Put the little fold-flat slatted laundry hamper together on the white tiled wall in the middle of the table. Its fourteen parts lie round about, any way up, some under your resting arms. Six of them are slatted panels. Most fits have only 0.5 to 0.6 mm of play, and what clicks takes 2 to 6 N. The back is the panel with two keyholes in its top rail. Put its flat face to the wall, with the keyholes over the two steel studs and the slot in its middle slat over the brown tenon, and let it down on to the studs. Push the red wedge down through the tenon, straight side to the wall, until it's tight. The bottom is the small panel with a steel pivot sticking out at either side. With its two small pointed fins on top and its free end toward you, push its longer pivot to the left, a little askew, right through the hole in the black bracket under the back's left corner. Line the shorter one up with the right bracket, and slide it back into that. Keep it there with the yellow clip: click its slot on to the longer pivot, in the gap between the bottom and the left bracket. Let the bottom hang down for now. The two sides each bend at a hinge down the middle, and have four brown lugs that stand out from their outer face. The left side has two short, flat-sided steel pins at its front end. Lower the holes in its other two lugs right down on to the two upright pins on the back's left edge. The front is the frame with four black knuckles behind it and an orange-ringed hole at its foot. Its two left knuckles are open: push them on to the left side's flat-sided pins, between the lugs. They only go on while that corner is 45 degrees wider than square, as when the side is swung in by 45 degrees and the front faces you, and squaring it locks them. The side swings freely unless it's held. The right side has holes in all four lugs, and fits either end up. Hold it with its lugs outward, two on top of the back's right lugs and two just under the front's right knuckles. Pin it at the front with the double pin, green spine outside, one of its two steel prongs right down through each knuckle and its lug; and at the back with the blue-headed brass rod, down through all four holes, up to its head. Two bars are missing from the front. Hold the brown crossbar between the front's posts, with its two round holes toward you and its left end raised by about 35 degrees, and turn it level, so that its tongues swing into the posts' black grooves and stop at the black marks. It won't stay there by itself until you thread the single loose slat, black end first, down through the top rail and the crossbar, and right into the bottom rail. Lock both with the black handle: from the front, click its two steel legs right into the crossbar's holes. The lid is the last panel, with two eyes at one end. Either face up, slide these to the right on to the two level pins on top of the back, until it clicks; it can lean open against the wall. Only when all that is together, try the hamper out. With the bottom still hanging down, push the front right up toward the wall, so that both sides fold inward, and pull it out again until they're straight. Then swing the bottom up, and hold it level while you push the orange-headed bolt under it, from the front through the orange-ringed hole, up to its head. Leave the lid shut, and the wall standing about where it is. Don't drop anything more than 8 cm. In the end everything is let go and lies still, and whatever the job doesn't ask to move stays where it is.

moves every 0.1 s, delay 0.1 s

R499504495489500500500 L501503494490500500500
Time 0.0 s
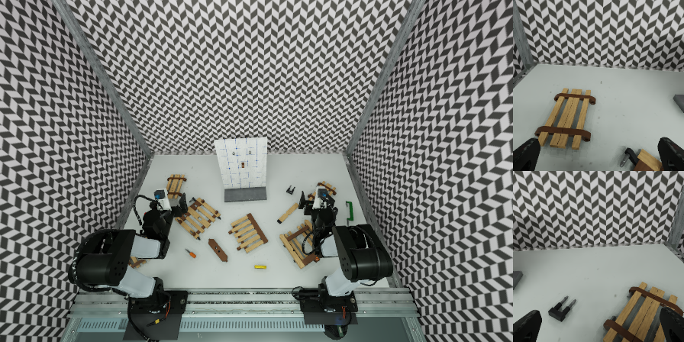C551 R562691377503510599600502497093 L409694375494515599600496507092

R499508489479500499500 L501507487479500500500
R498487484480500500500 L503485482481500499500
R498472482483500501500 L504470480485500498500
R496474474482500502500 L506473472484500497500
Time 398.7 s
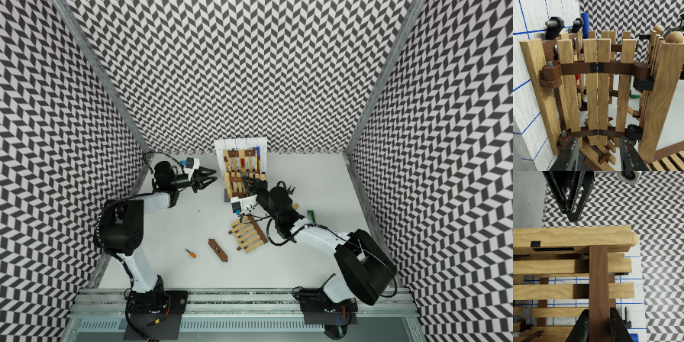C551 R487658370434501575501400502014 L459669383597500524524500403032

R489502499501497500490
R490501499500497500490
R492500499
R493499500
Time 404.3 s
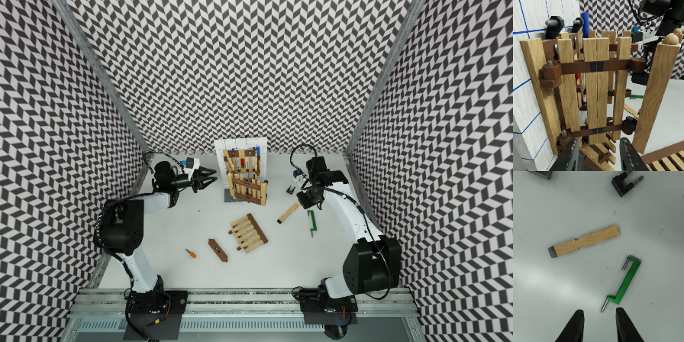C551 R552691360492598518594501535025 L459669383597500524524500403032

R540550479460533493500
R531548481466524494500
R518536482476515496500
R510527482483509497500
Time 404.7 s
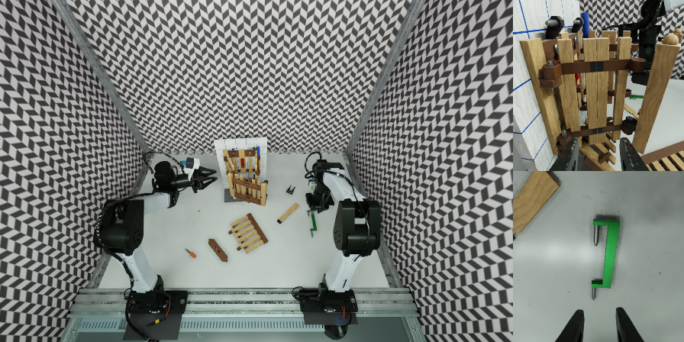C551 R564709357498599484600503504025 L459669383597500524524500403032

R504511486490504498500
R502505487493502498500
R501503488494501499500
R501503488494501499500
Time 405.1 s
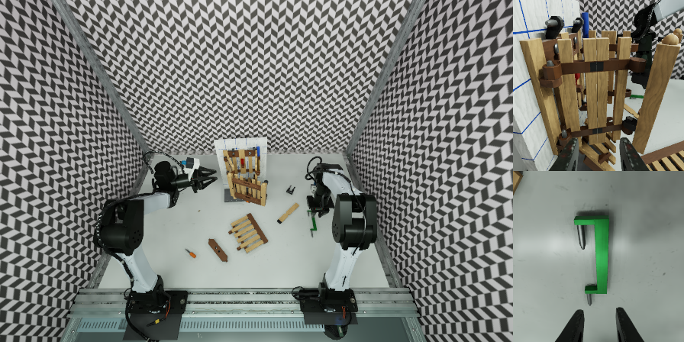C551 R564712357498598481600502501025 L459669383597500524524500403032

R501502489494500499500
R501501490494500499500
R501501490494500499500
R501501491495500499500
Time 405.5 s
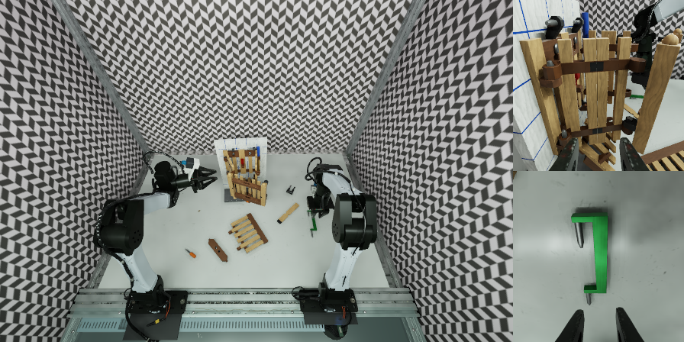C551 R565712355499598479600501500025 L459669383597500524524500403032

R500500494497500500500
R500499497
hold
hold
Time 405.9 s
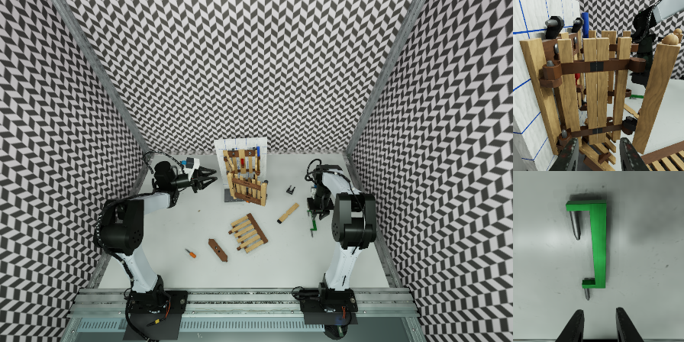C551 R565712354499597476600501500025 L459669383597500524524500403032

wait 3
R500507499
R500512497
R500516496
R500513499
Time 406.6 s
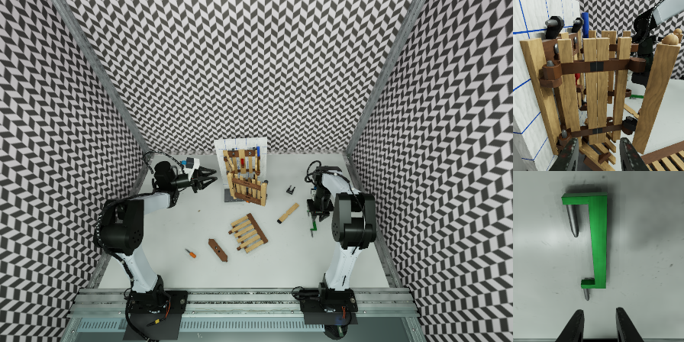C551 R565715351499596473600501500025 L459669383597500524524500403032

R500511502504500500500
R500510503504500500500
R500510503504500500500
R500508504504500500500
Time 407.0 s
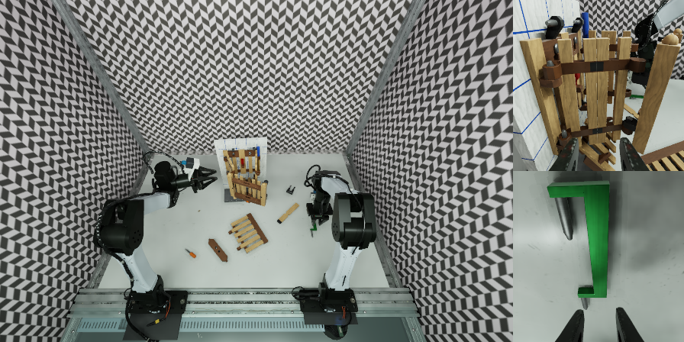C551 R565718350499596473600501500025 L459669383597500524524500403032

R500508504504500500500
R500506504504500500500
R500504504503500500500
R500501505503500500500
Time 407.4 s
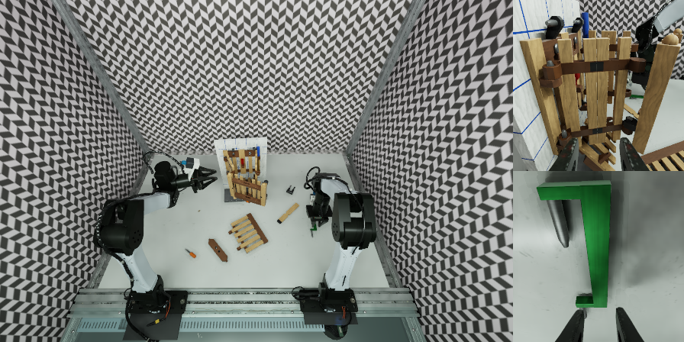C551 R565720350499597474600501500025 L459669383597500524524500403032

R500500504503500500500
R500500504
R500500504
R500499503
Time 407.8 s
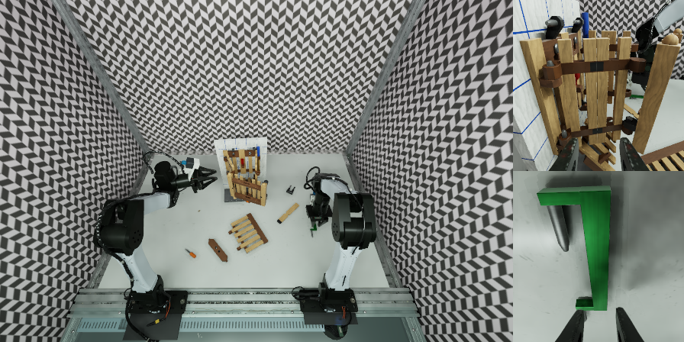C551 R565721350499597475600501500025 L459669383597500524524500403032

R500499502
hold
hold
R500498501
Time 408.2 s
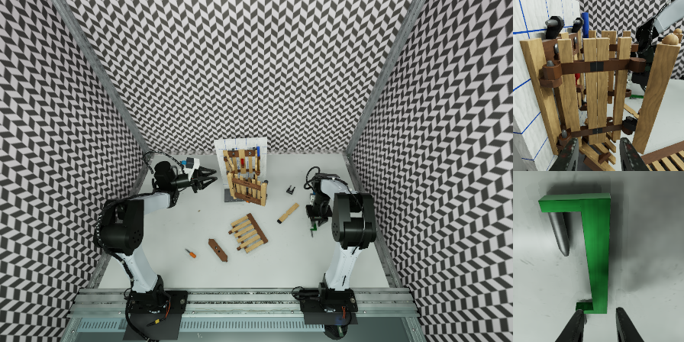C551 R565721351499597476600501500025 L459669383597500524524500403032

R500498500
R500498500
R500498500
R500498501
R500498501
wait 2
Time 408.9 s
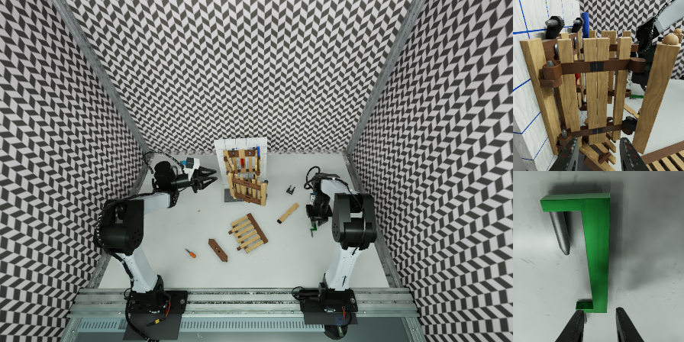C551 R565721351499597477600501500025 L459669383597500524524500403032

hold
R499499500
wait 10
R499503499500499499500
R499506499
R500508498
R500510498499499498500
R501512499
R501512500
R500511499
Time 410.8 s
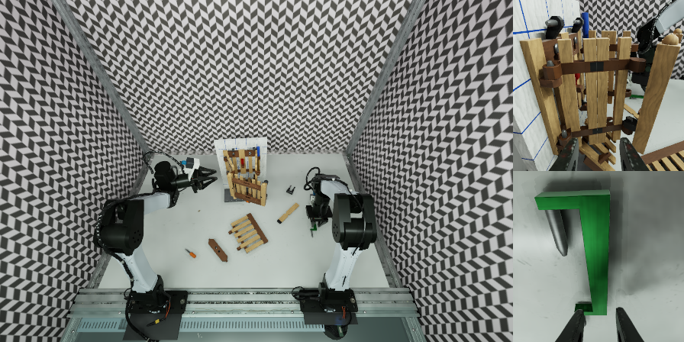C551 R565722350500597477600500500025 L459669383597500524524500403032

R500509499
R500509499
R500508499
R500508499
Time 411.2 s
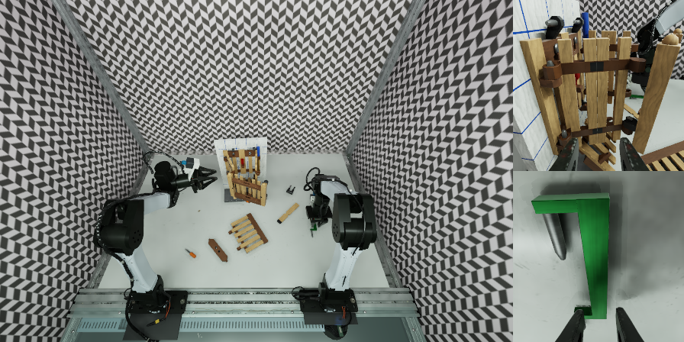C551 R565722350500597478600500500025 L459669383597500524524500403032

R500507498
R500506498
R500505498
R500503499
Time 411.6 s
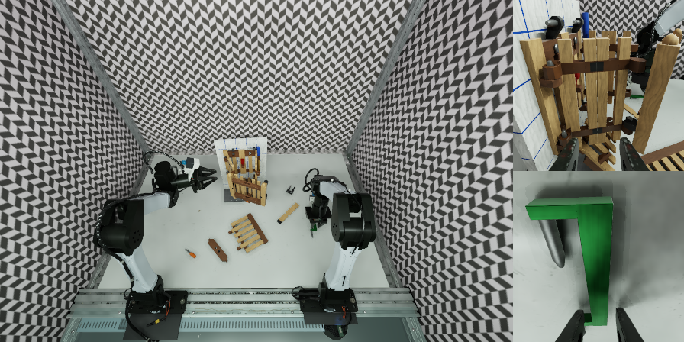C551 R565724350501597476600499501025 L459669383597500524524500403032

hold
hold
R500501500500500500476
R500501500500500500476
